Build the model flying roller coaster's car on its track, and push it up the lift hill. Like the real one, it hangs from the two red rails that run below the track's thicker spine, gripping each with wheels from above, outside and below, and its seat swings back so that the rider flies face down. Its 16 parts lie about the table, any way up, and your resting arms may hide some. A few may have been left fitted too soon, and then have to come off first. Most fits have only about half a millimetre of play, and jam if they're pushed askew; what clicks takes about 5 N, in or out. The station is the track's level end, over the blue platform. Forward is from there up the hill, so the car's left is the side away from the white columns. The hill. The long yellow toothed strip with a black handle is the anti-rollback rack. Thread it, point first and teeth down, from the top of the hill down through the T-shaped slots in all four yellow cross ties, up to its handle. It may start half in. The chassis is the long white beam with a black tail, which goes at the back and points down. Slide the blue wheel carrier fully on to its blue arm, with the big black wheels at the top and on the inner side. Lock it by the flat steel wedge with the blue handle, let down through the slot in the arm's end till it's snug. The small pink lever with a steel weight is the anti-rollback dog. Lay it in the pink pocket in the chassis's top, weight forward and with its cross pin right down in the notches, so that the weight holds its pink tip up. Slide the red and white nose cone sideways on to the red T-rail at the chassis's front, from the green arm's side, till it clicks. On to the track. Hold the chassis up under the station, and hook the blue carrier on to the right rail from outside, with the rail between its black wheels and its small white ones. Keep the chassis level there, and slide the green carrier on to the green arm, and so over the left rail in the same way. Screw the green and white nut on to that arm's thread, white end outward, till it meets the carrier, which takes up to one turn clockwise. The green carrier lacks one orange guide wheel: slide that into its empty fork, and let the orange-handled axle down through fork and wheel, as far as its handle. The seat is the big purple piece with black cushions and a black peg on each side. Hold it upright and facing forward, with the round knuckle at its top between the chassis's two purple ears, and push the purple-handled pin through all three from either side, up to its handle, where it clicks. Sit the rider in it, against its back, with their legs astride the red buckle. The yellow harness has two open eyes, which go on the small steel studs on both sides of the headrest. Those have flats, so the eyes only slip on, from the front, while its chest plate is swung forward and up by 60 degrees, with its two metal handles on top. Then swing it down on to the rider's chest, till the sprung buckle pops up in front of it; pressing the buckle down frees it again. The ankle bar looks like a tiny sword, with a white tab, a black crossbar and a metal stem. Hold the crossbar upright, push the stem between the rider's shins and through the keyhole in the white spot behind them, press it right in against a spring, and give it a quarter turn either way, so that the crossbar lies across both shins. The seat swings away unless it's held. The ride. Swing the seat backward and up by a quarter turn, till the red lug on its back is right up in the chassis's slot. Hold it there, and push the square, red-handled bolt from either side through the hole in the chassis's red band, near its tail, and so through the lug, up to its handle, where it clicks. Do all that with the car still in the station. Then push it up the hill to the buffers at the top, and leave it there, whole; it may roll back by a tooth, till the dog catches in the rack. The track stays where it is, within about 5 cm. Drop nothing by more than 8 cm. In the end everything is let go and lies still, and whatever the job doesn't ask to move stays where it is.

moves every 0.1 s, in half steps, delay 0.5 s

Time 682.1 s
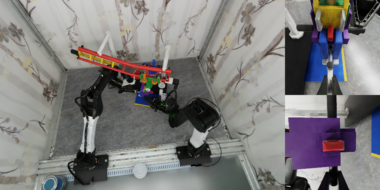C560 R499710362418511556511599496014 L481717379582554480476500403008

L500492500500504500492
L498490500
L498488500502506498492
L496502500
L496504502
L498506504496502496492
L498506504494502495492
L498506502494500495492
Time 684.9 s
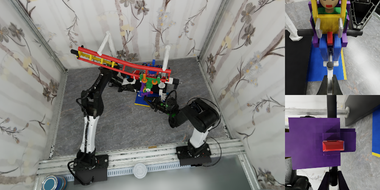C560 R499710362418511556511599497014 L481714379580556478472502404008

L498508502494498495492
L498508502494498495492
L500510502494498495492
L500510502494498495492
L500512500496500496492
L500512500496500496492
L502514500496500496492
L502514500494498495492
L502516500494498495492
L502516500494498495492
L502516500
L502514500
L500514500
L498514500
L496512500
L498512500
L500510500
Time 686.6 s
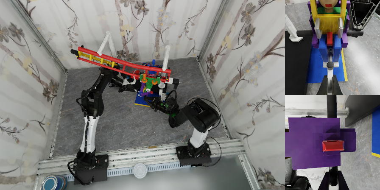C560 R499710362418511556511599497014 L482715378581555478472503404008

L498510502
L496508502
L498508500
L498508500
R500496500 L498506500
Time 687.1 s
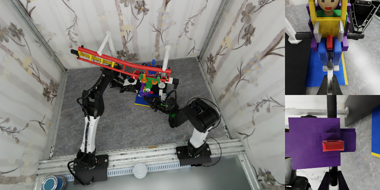C560 R499710362418512556511599496014 L484715378582553477472503404008

R500496502 L496506502
R500496500 L496506502
R500496500 L498506502
R500496500 L498506500
L498506500
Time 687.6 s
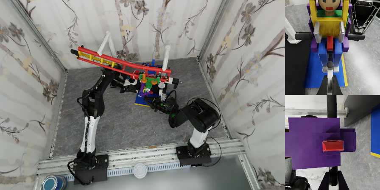C560 R499710362418512556512599496014 L484716378582553477473501404008

R500496500 L498506500
R500496500 L498506500
L498506500
L500500500500500500492
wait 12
L502500500
hold
hold
hold
L506500499
L508500499
L508500497
L508500499
L506500499
L506500499
L506500497
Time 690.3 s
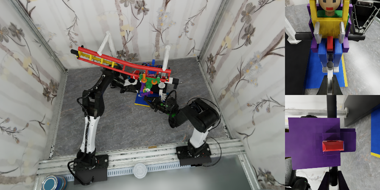C560 R499710362418512556511599496014 L485716378582553477473501404008

L506500497
L508500497
L508500497
L508502497
L510502495
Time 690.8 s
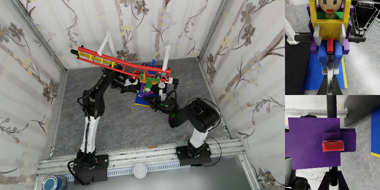C560 R499710362418512556511599496014 L485716378582552477473500404008

L510502495
L510502495
L510502495506502499492
L512502495510502497492
L512502495514502497492
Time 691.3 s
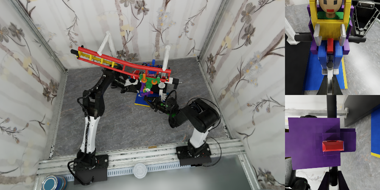C560 R499710362418512556511599496014 L486715378582552477473500404008

L514500497516502495492
L514500497518502496492
L512500497518502496492
L514500497520502496492
L514500497520504496492
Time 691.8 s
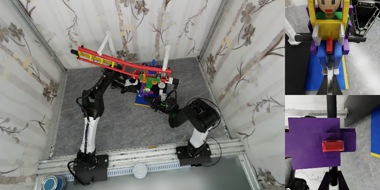C560 R499710362418512556511599496014 L486716378583552479474503404008

L512500497520504496492
L512502497520504498492
L512502495518504498492
L512502495520504498492
L512502495520504498492
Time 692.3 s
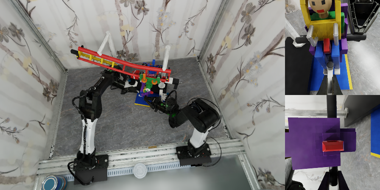C560 R499710362418512556511599496014 L486716377584552485474514404008

L512502495520504496492
L514502495520504498492
L514502495520504498492
L514502495520504496492
L515502493520502496492
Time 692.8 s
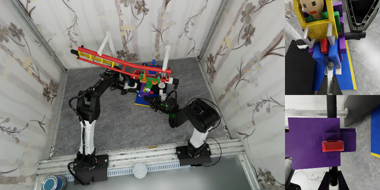C560 R499710362418512556511599496014 L486716377586551491475525406008

L515502493522504496492
L515502493520504498492
L517504493518504498492
L517504493520504498492
L517504493520504498492
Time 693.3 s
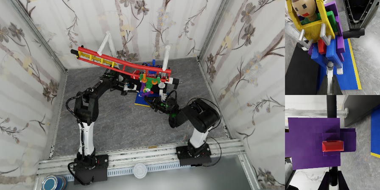C560 R499710362418512556511599496014 L486716378587549496476536410008

L517502493520504498492
L517502493520504498492
L517504493522504496492
L517504493522504496492
L519504494522504496492
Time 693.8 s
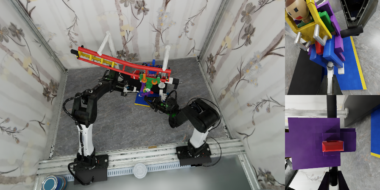C560 R499710362418512556511599496014 L486716378588547501477546414008

L517504493516504497492
L517504493512504499492
L517504493508504501492
L517504493506504501492
L517502493506504501492
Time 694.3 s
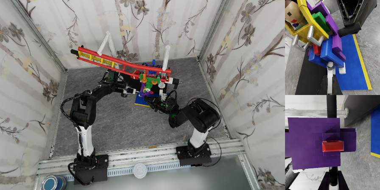C560 R499710362418512556511599496014 L486716378589544506478555420008

L517504491506504501492
L519504492506504501492
L519504492506504501492
L500500500500500500492
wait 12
L504500498
L504500498
L504500498506502499492
L504500498512502497492
L504500498518504498492
L504500500522504496492
L504500500522506496492
L504500500524506496492
L504500500524506496492
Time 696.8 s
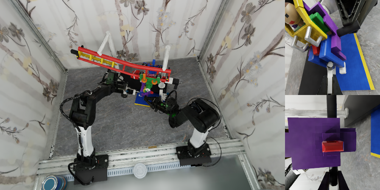C560 R499710362418512556511599496014 L486716378590543507478558421008

L502500498527506494492
L502502498527506494492
L502502500527506494492
L500502500524506496492
L500502498524506496492
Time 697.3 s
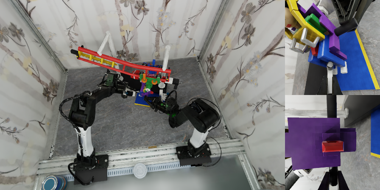C560 R499710362418512556511599496014 L486716378591541510478566428008

L500502498524506496492
L500502498524504496492
L500502498524504496492
L498502500524504496492
L498502500524506496492
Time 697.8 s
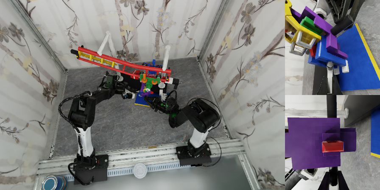C560 R499710362418512556511599496014 L486715378592538513478575437008

L498504500524506496492
L498504498525504494492
L498504498525504494492
L498504498525502494492
L500504498525502494492
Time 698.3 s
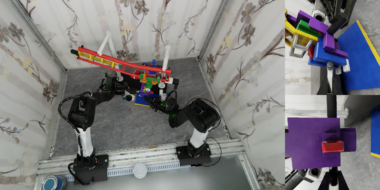C560 R499710362418512556511599496014 L486715378593534516479583448008

L500504498525502494492
L500504500525502494492
L500504500525504492492
L502506500525504492492
L502506500525504492492
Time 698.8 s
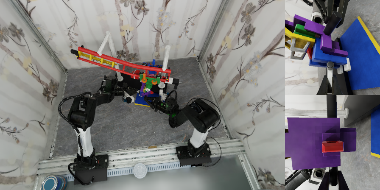C560 R499710362418512556511599496014 L486715379594530519480589459008

L502506500527504492492
L502506500527504492492
L502506500527504492492
L502506500527504492492
L500508500527504492492
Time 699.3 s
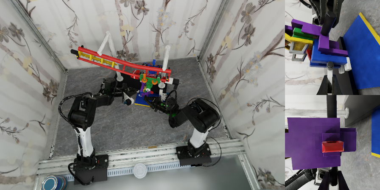C560 R499710362418511556511599496014 L486715378594525522483594469008

L500508500527504492492
L500506500527504492492
L500506500527502492492
L500506500527502492492
L498506500529502492492
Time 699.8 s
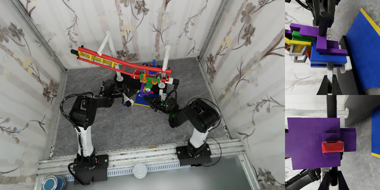C560 R499710362418511556511599496014 L486715379595519524486597482008

L498506500529502492492
L498506500523502494492
L498506500516500495492
L498506500512500497492
L498508500510500499492
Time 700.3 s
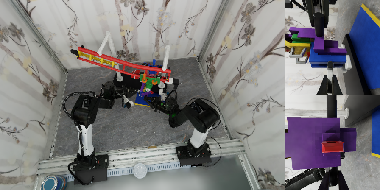C560 R499710362418511556511599496014 L486715379596513525489599493008

L498508500508500499492
L498508500508500499492
L498508500508500499492
L498508500508500499492
L500500500500500500492
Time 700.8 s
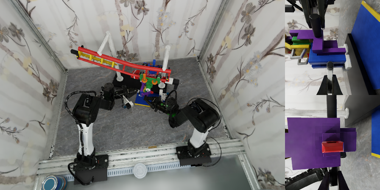C560 R499710362418511556511599496014 L486715379596509525491600500008

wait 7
L496500502
L492500503
L488500503
L486500505
L482500504
L479500506
L481500508
L483500507
R502502502 L485500509
R504502504 L485500509
R504502504 L485500509
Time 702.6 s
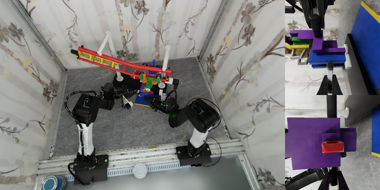C560 R499710362418511555511599496014 L486715379597509524491600500008

R502502502 L485500509
R504502502 L485500509
R504502504 L487500507
R504502504 L489500507
R506502505 L493500505
R506502505 L495500506
R506502505 L495500506
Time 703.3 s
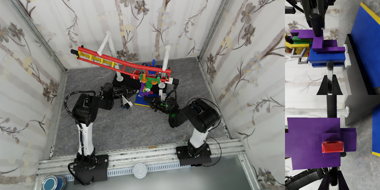C560 R498710361417511555511599496014 L485715378597509523491600500008

R506502505 L495500506
R506502505 L495500506
R506502505 L495500506
R506502505 L495500506
R506502505 L495500506
R506502505 L495500506
R506502505 L495500506
R506502505 L495500506
R506502505 L495500506
R504502504 L495500506
R504502504 L495500506
R504502502 L497500506
R504502502 L497500506
R504502502 L502506504500500498492
R504502502 L506512505500502498492
R504502502 L506512505500502498516
R504502502 L506512505500502498516
L504512502498500498513
L504512500
L504514500
L504516500
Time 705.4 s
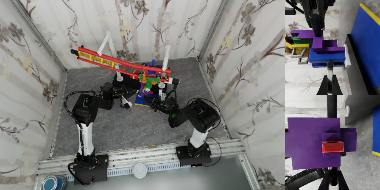C560 R498710361417511555511599496014 L485715379597508522491600501010

L488514495
L475514492
L465514487
L475514484
L484508480
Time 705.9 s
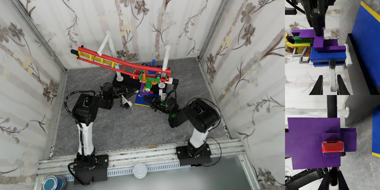C560 R498710362418511555511599497014 L485714379597508523491600503022

L492502481
L490500481
L485496483
L487494483
L487490483504504498500
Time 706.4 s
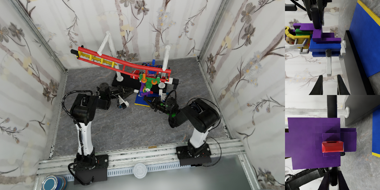C560 R498710362418511555511599497014 L479716379597508524492600500022

L489490483504504498500
L495490484504504498500
L501492484
L505492486
L505492486
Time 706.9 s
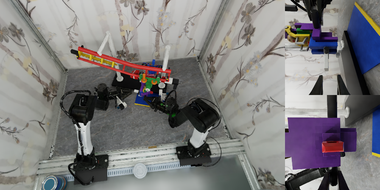C560 R498710362418511555511599497014 L476717378597508524492600499022

L505492488
L505492488
L505492488
L505492488
L505492488
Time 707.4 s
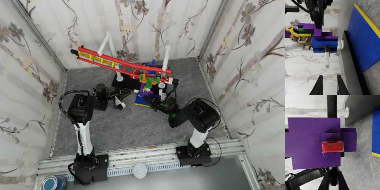C560 R498710362418511555511599497014 L474716378597508523492600499022

L505492490
L507494495
L506498497
L504502496
L502504498
L502504498
L504502498
L504502498
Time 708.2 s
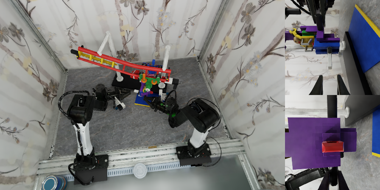C560 R498710362418511555511599497014 L474715377597507523492600501022

L504504498
L504502498
L504502498
L504504498
L502504498
L502502498
L502504498
L504504498
R500496500 L499504494482496496500
R500490498 L493504489469490491500
R498490498500500502525 L489502487455484486500
R500490500500500502525 L487498493451478484500
R519490488500500500520 L484494499449474483494
R540504473494500497500 L484490503449472482494
R554510461495498492500 L483488507448470479494
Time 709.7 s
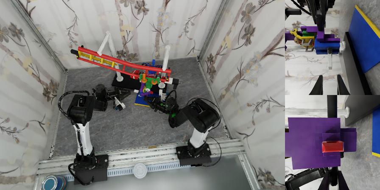C560 R498710362418511555511599497014 L474715375597507523494600497022

R556518457495496488500 L485490507448468479500
R545538450500486474500 L487492507448468479500
R533556443503478462500 L490492505450466478500
R530574438502472452500 L491490507450466476494
R530598434495470443500 L495492506452466476494
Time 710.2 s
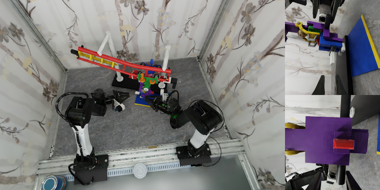C560 R503705359418506557508600502037 L472714371595506532504595468016

R532614433487470439500 L499488508452466474500
R532624429484468436500 L499488508454464474500
R535628427480466436500 L499488508454462472500
R537628425475464438500 L499492508454462472500
R537616425475462440500 L497494510454460470500
